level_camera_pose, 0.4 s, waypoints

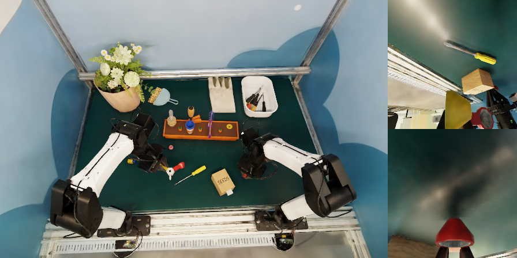R 229 899 280, -13 98 -17, 82 1 -58, 13. L -108 781 271, 48 86 -19, 47 -8 88, 11. Camera 935, 1 87 49, 100 -1 0
R557725320487598483582501442013 L473695318548586481547492588011

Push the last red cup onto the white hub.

R558720320488598484582501442000 L473695318548586481547492588000
